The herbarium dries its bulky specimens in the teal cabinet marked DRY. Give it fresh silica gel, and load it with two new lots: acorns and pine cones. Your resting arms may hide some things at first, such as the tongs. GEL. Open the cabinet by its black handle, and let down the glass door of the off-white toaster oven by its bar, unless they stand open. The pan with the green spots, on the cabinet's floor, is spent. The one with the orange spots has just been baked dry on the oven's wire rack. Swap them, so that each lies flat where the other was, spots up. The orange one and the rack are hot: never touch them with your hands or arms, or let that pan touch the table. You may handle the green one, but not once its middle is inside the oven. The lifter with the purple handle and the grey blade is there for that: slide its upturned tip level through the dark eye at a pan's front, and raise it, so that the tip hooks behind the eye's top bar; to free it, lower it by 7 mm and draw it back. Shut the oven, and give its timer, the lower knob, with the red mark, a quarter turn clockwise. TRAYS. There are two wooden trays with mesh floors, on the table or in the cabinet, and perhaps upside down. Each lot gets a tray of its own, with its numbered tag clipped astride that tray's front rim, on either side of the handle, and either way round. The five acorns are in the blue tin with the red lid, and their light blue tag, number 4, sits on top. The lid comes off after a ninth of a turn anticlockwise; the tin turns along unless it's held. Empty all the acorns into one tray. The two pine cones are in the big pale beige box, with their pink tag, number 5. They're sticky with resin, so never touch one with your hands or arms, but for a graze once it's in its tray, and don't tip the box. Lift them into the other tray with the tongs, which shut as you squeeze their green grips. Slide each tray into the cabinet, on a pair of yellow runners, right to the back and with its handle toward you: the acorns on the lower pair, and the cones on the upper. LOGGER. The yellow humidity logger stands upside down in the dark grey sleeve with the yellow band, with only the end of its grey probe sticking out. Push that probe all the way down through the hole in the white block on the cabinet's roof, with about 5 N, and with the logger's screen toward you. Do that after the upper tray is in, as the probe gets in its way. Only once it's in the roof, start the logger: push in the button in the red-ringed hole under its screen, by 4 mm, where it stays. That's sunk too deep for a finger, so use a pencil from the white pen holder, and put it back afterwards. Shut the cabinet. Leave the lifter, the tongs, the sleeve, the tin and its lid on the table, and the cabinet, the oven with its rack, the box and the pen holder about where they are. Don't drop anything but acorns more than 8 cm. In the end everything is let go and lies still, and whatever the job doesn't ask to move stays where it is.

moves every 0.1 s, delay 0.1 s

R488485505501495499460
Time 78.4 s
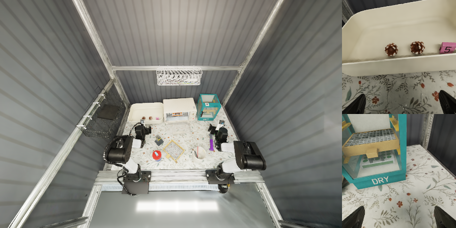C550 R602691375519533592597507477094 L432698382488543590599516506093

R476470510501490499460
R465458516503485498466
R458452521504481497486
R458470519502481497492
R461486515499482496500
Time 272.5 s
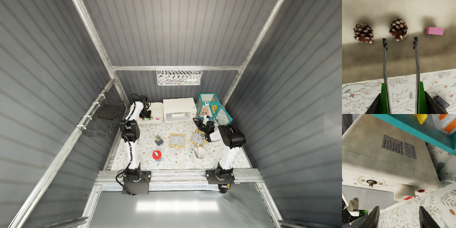C550 R555696394449522583542591501053 L440689396503599512600499490048

L502515512
L502512512502501500500
L502509512
L502504509
L502504508
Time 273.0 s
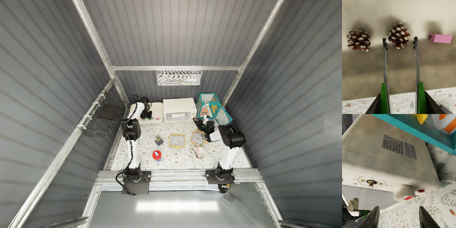C550 R555696394449522583542591501053 L440695399502599512600499490048

L502504508
L501504508
L501505507
L501505507
L501505507
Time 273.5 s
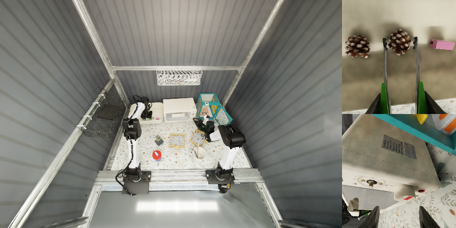C550 R555696394449522583542591501053 L440697401502599512600499490048

L501503506
L501501503
L501499502
L501499502
L501499501
L501499501
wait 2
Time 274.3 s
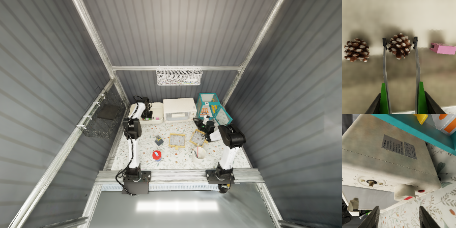C550 R555696394449522583542591501053 L440698403502599513600499490048

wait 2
L501499500500500500495
L501499500500500500495
L501499500500500500492
L501499500500500500492
L501499500500500500492
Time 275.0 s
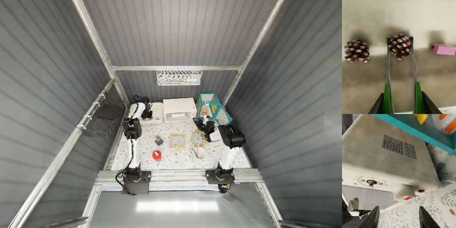C550 R555696394449522583542591501053 L440698403502599513600499490042

L501499500500500500492
L501499500500500500495
L501500499500500500495
L500492499500500500506
L500483499
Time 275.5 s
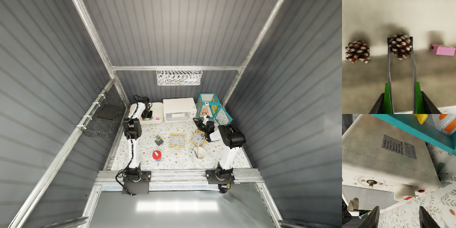C550 R555696394449522583542591501053 L440697403502599514600499490042

L500475499
L500474497
L500487493496500500500
L500499491495500500500
L500507490494500500500
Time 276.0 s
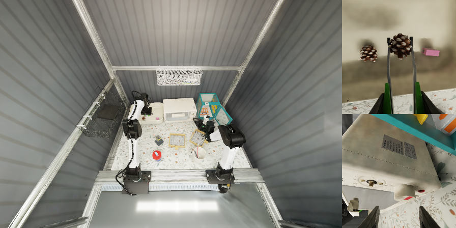C550 R555696394449522583542591501053 L440687405503598518600499490042

L500508492495500500500
L500508494496500500500
L500507496497500500500
L500506497
L500504497
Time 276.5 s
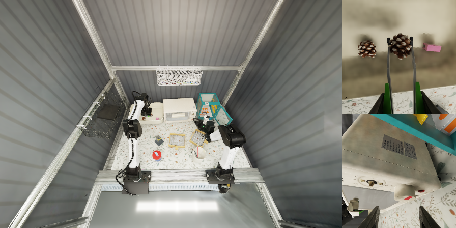C550 R555696394449522583542591501053 L440688404503599515600499490042

L500503498
L500503498
hold
hold
hold
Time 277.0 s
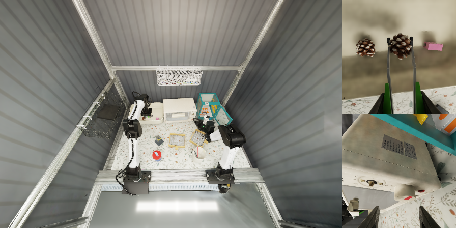C550 R555696394449522583542591501053 L440689403502599514600499490042

hold
hold
L501489497508500500500
L503480494517501499500
L504465491526501499500
L504442501536501499500
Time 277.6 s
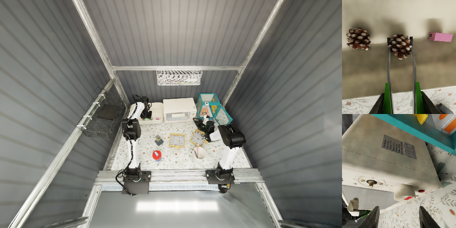C550 R555696394449522583542591501053 L440693395503599513600499491042

L506438501537500499500
L509446496532501499500
L511459488525501499500
L515468483520500499500
L518472480517499499500
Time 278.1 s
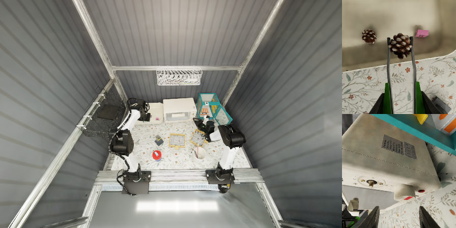C550 R555696394449522583542591501053 L442680387504592539599501488042

L522473477516499499500
L517475487514499499500
L518477487513498499500
L521480487513497498500
L527483479513497498500
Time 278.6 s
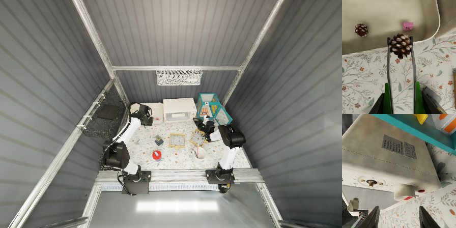C550 R555696394449522583542591501053 L450676375505588547599502486042

L522482485512497498500
L521480487513496498500
L523482487513496498500
L526484481513496498500
L522483486512496497500
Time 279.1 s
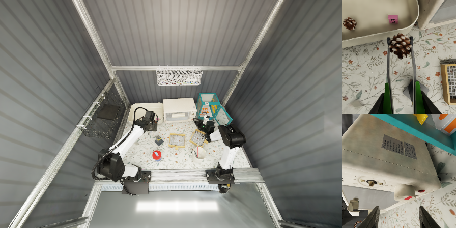C550 R555696394449522583542591501053 L461676364505586551599503484042

L520482488512495496500
L522483486512494496500
L526485480512495497500
L522485485511496496500
L518485486511494496500
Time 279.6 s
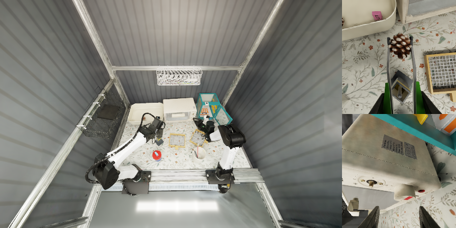C550 R555696394449522583542591501053 L475675352508582557598504480042

L519486484511493496500
L525487478512494496500
L519488483510494496500
L516494487510493496500
L519499489510492496500
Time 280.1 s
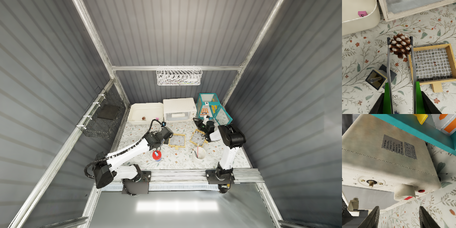C550 R555696394449522583542591501053 L484675344509578562598504480042

L526506487510493497500
L522503493509494496500
L519509502509493495500
L519514508510494494500
L524520509510495495500
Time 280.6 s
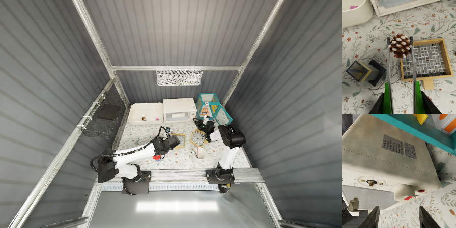C550 R555696394449522583542591501053 L492681338507575565598506482042

L523515508509496495500
L521509510509496493500
L518504512509496492500
L516505512508497493500
L515505510507498495500
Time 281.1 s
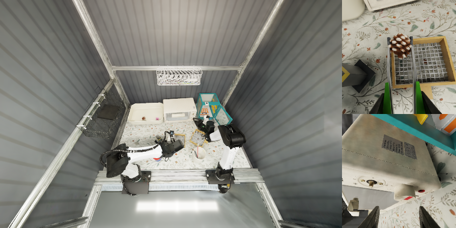C550 R555696394449522583542591501053 L498692339506573568598507484042

L513502509507498495500
L512500508507498495500
L510499507507498496500
L509498507506498496500
L508498507506498496500
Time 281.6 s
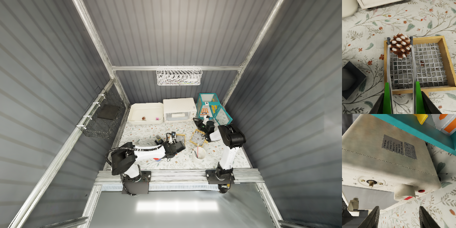C550 R555696394449522583542591501053 L501696340507572569599506484042

L507499507506498496500
L506498506505498497500
L505495506505498497500
L504492505505498497500
L504491505505498497500
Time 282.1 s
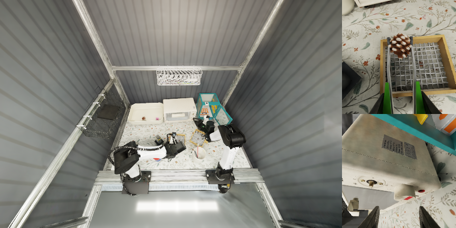C550 R555696394449522583542591501053 L502698340507571570599505484042

L504491505505498497500
L503491505505498497500
L503492504504498497500
L502494503503498498500
L501496502
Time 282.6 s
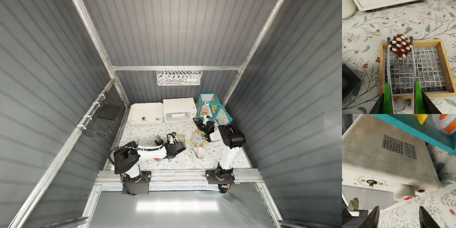C550 R555696394449522583542591501053 L503697341508569572599504485042

L501497501
L501498501
L501498500
L501498500
L501498500
L501499500
hold
L501499500
L501499500
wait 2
L501508503
L500516506
L500519506
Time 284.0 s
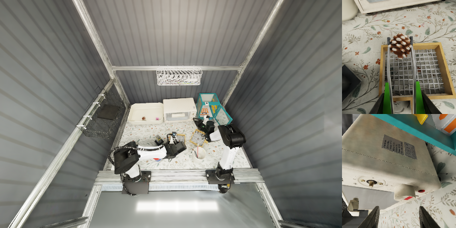C550 R555696394449522583542591501053 L504696342508567574599503487042

L498524503499500501500
L495525502
L494525501
L494523501
L493520501
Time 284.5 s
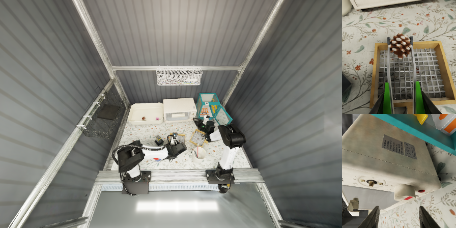C550 R555696394449522583542591501053 L505702343509567574599502486042

L493519501
L493519501
L492520501498500503500
L492519500498500503500
L492516500498500503500
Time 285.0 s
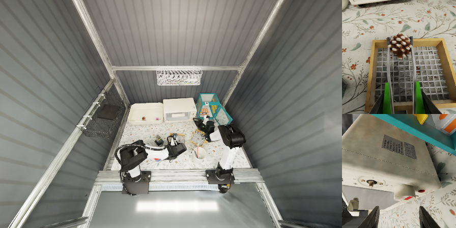C550 R555696394449522583542591501053 L506704343509566574599501487042

L492514500498500503500
L492512500498500503500
L491512500498500503500
L491512499498500503500
L491512499498500503500
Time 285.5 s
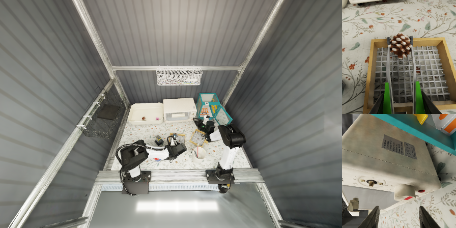C550 R555696394449522583542591501053 L506705343510566574599501487042

L492511499498500503500
L496507499498501502500
L499503499
hold
hold
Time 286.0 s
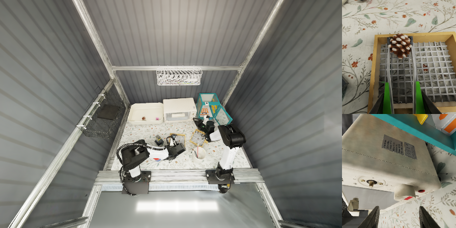C550 R555696394449522583542591501053 L503708343508568573599503487042

hold
hold
hold
L500500500500500500514
L500499500500500500506
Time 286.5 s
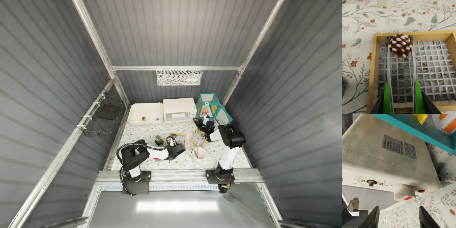C550 R555696394449522583542591501053 L503708343508568573599503486044

hold
hold
hold
hold
hold
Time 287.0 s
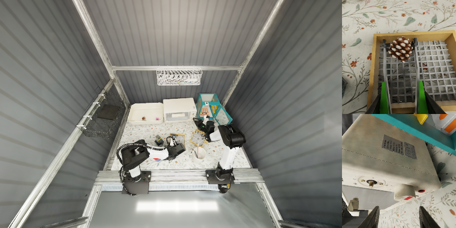C550 R555696394449522583542591501053 L503708343508568573599503486049

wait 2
L500486500
L501472499
L501459499
L505449500
L503464499
L500482498
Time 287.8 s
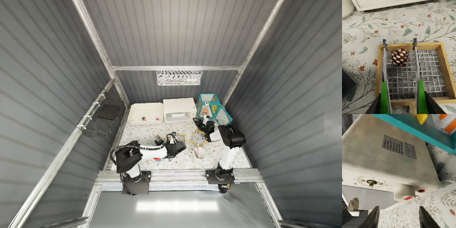C550 R555696394449522583542591501053 L504697343509567573599502486049

L498496497
L499498498
L502496499
L504495499
L504495500
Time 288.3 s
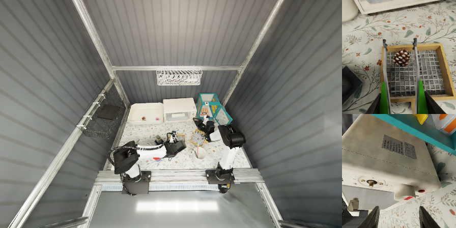C550 R555696394449522583542591501053 L503695343507569572599504486049

L504495501
L502497501
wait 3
L489493508
L478487516499498500500
L468482521497498500500
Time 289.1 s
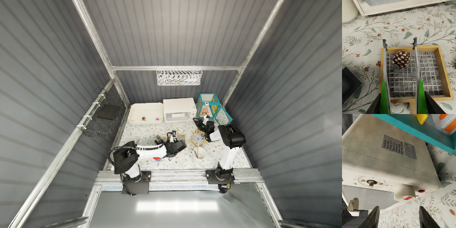C550 R555696394449522583542591501053 L503693344508568573599503487048

L471488517496499501500
L472491514495501503500
L473492513494503503500
L468488517493502503500
L477488512495503502500
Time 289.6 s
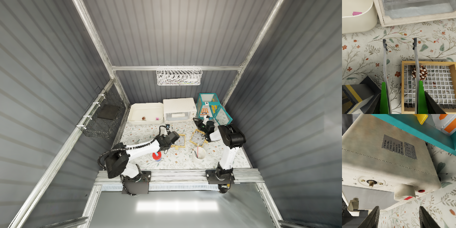C550 R555696394449522583542591501053 L490687352503570571600502494048

L479487512495504501500
L478488514494504501500
L470485519494503501500
L479487514496503500500
L481488513496504500500
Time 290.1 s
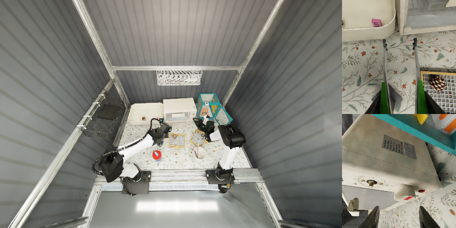C550 R555696394449522583542591501053 L478681360500574568600502497048

L478490514495504500500
L470488520494503500500
L478490515496503500500
L481493514495505500500
L479497515494505500500
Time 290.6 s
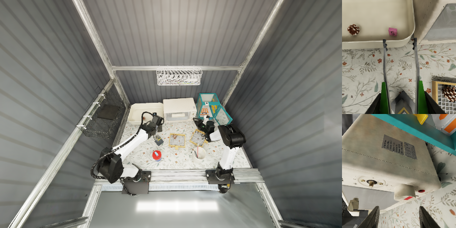C550 R555696394449522583542591501053 L467675367498576565600502500048

L472496521494504500500
L479499517495503500500
L481502517495505500500
L479504518494505499500
L471503524494503499500
